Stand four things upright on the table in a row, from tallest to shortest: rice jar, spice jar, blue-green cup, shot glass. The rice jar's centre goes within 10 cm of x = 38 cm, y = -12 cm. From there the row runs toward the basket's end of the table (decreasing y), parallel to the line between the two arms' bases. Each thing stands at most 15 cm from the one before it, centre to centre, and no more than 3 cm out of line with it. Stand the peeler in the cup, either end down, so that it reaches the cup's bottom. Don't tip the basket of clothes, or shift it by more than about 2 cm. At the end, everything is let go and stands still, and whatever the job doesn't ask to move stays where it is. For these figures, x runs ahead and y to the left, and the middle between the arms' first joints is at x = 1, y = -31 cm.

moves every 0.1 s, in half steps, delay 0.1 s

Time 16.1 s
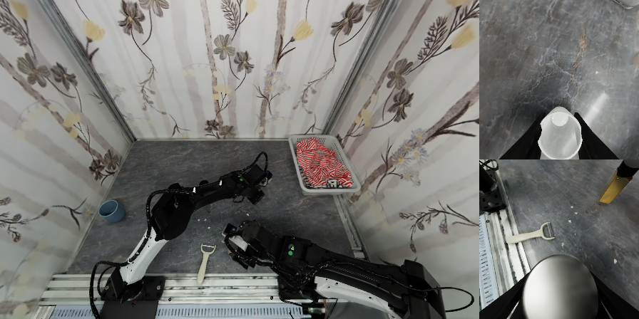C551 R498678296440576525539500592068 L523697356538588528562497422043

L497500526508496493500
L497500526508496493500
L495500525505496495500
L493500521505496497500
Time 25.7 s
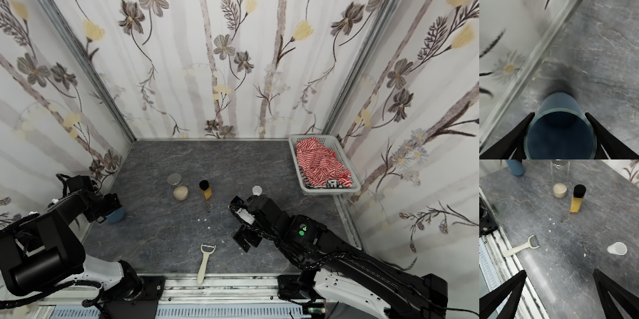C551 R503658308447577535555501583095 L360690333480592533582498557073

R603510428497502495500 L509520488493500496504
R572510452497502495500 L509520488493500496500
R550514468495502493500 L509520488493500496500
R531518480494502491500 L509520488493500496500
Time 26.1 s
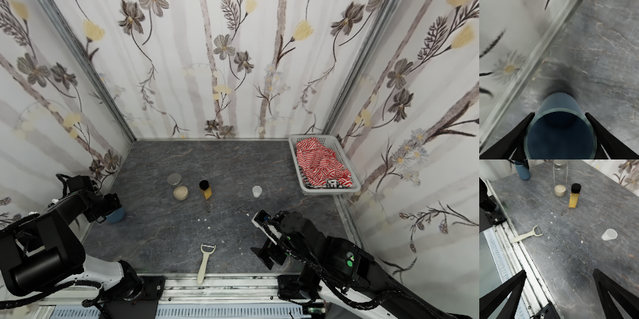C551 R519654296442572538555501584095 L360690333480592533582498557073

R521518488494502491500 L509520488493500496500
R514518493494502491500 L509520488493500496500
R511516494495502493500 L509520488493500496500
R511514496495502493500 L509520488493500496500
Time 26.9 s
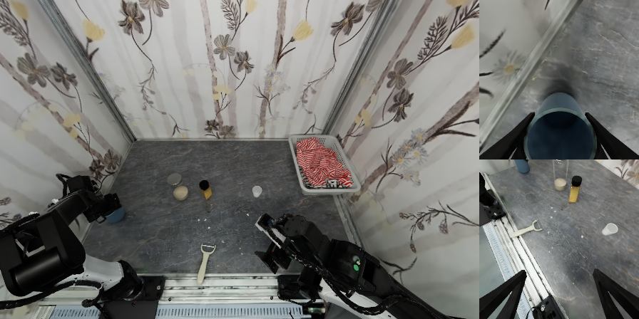C551 R522656294444574536555501584095 L360690333480592533582498557073

R502504500 L509520488493500496500
L509520488493500496500
L509520488493500496500
L509520488493500496500
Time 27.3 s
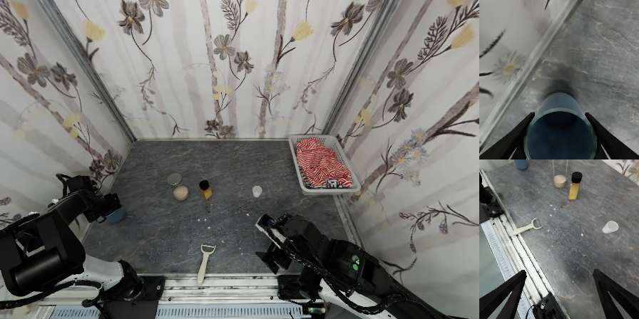C551 R522657294445575536555500583095 L360690333480592533582498557073

L509520488493500496500
L520510474486500491500
L530500457479500485500
L556476438479508485500
L580452423480514488500
L613438403484528490500
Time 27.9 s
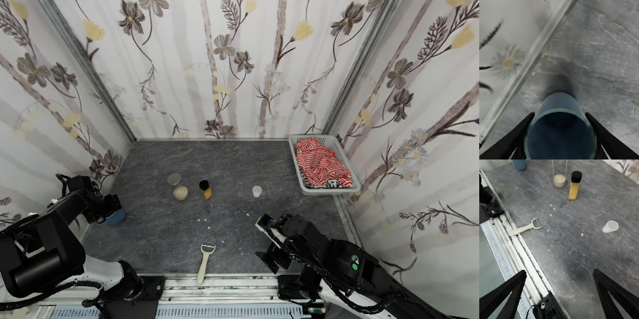C551 R522657294445576536555501583095 L363689330483594528582498557073

L628434396491538494500
L635444396495542495500
L633456402495540495500
L633460424497542497500
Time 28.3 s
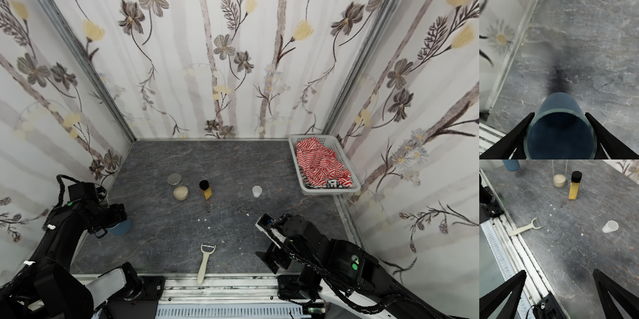C551 R522657294445576536555501583095 L381679316487595529590499544073

L629460440500542498500
L619466458502538498500
L606472465504532499500
L595476477504528501500
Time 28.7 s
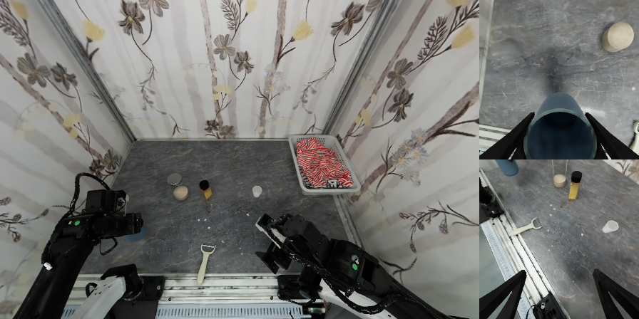C551 R522657294445576536555501583095 L403672310496593537599497517073

L590474489506526501500
L602470503511532498500
L615460516515538497500
L641456530515552495500
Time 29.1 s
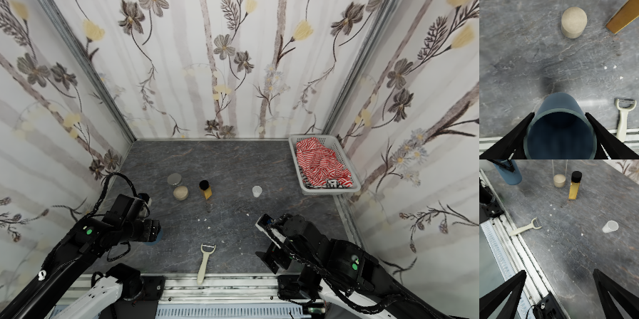C551 R522657294445576536555501583095 L421672306505593536600497492073

L663452543518562492500
L670458555516566491500
L671462563516568491500
L662468575515570489500
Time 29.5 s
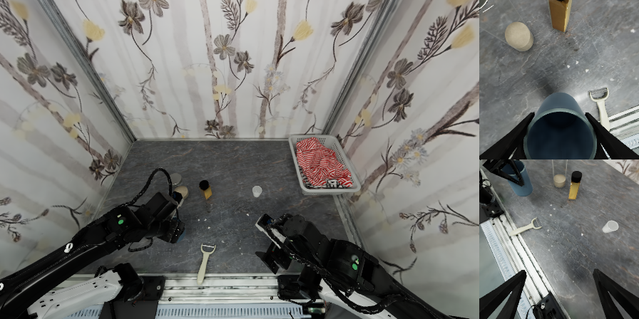C551 R522657294445576536555501583095 L444671310515594531591499459073

L659470581513574488500
L648474591511574488500
L643480596508576490500
L629488603506574489500
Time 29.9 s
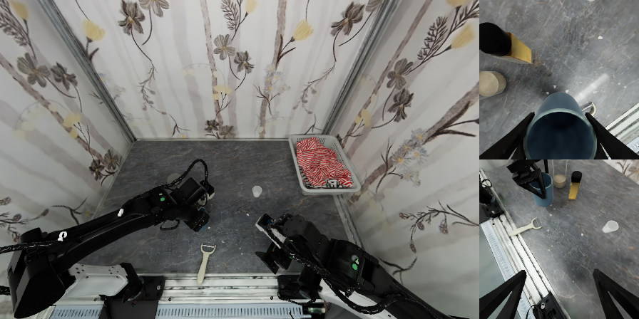C551 R522657294445576536555501583095 L465674321523595523574499433073

L616492609504572489500
L600494624506560489500
L593496630506550489500
L589492638513536486500
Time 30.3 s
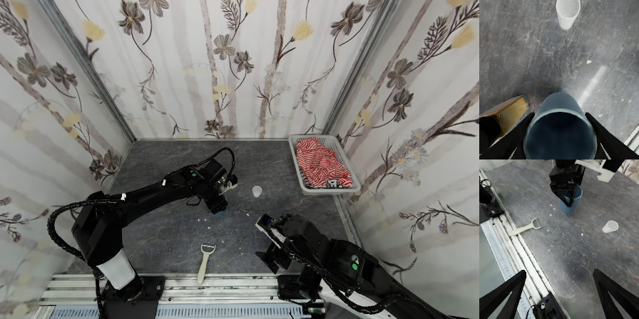C551 R522657294445576536555501583095 L482679340529595514552497415073

L588490642518526481500
L558510594511518486500
L532528550504514491500
L512528513499510494500
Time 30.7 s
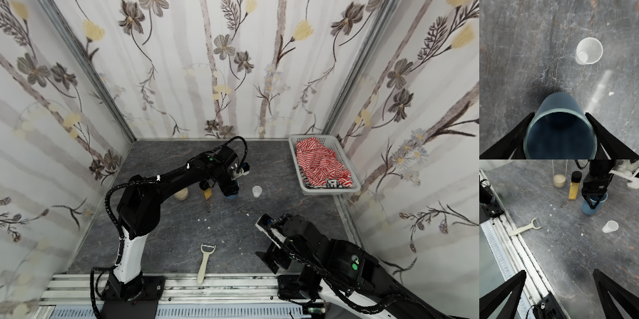C551 R522657294445576536555501583095 L493684359534593516544499410073

L510518502501508494500
L508508502502508492500
L506504501501506494500
L504502499499506496500
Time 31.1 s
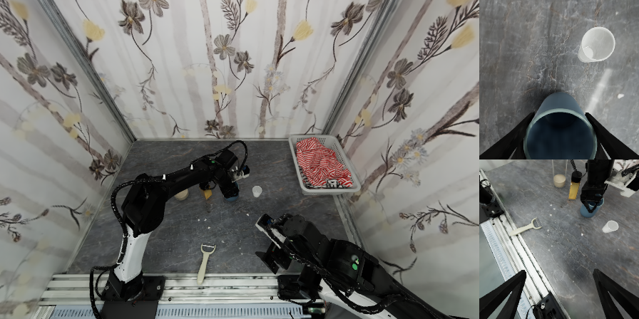C551 R522657294445576536555501583095 L493690360534593514542498409073

L503500497499506496500
L502500498499506496500
L502500498499506496500
L504500499499506496500
L502502498499506496500
L505500497499506496500
L503500497
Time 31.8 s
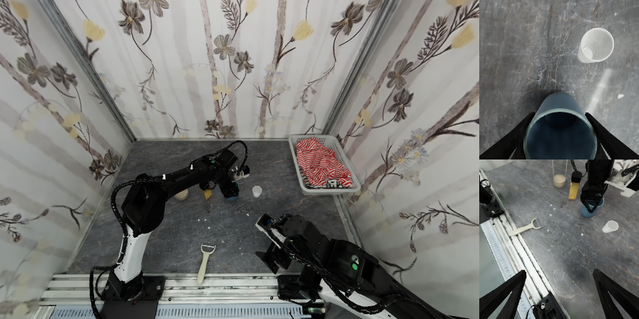C551 R522657294445576536555501583095 L493690360534593514541498409073

L502502498
hold
hold
hold
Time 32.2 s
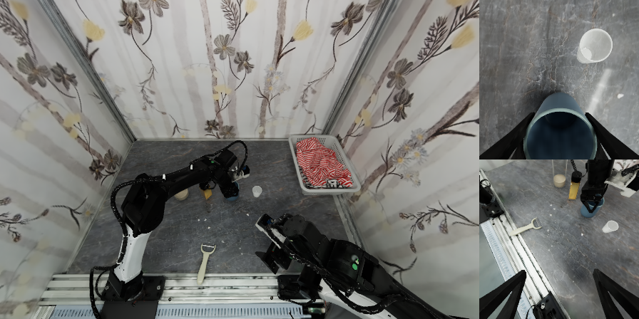C551 R522657294445576536555501583095 L493690360535593514540498409073

hold
hold
hold
L501502496498500500522
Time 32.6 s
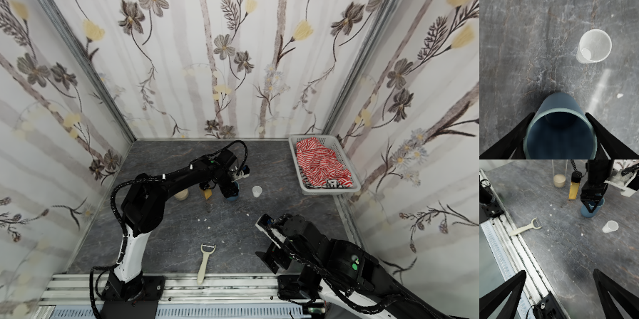C551 R522657294445576536555501583095 L494690360536592513540498408073

L501502496498500500522
L500498498500500502515
L501492504
L501490506
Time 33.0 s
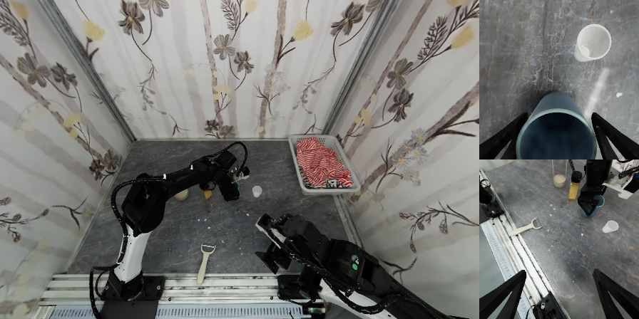C551 R522657294445576536555501583095 L493691359536593511539496408094

L501490506
L496492499500500502500
L493496492497500505500
L479482481492500509500
L469468473490498510500
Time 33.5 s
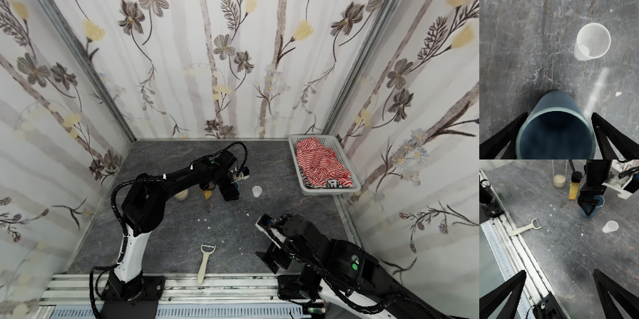C551 R522657294445576536555501583095 L493691358535593510539495408094

L455426472490482508500
L442386473493464505500
L437372440488446508494
L436378407485432511494
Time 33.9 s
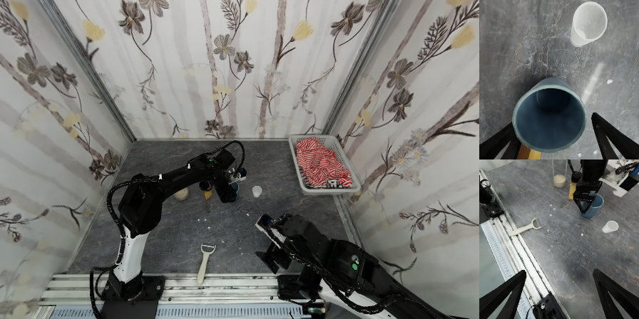C551 R522657294445576536555501583095 L488686353530595505546490412093

L437416372476426517488
L436462347464422525488
L444488341459420528488
L443496347461418531488
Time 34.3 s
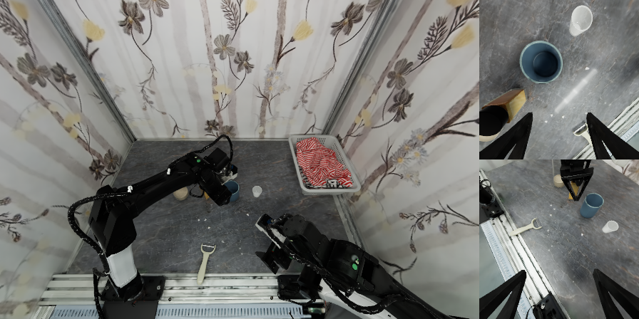C551 R522657294445576536555501583095 L481672337523597504571486431078

L444496351465418529488
L445494355469418528488
L450504362474426527488
L450516369476432528488
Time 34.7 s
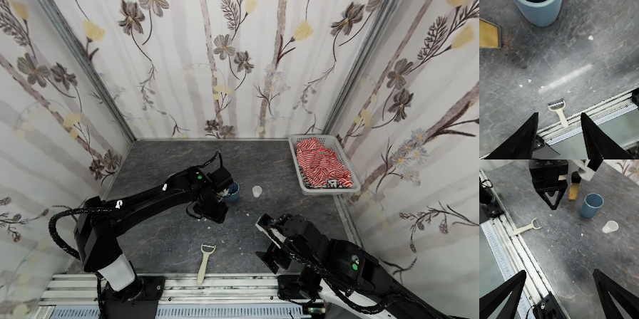C551 R522657294445576536555501583095 L478673317514599494589485458063

L453528386480448526492
L452532400482460525500
L455526421488474518500
L458518438491484512500
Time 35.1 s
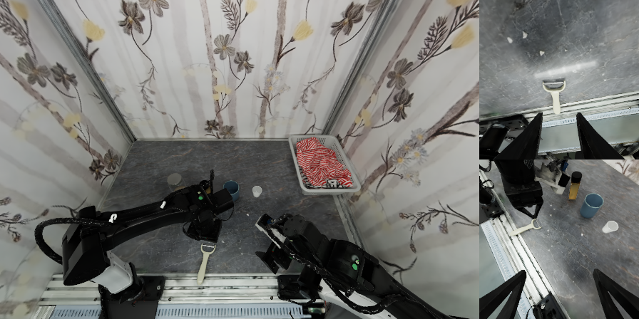C551 R522657294445576536555501583095 L473678299503599485598494481050

L471504461496490507500
L480496477499492504500
L486494487499494504500
L484496486499496504500
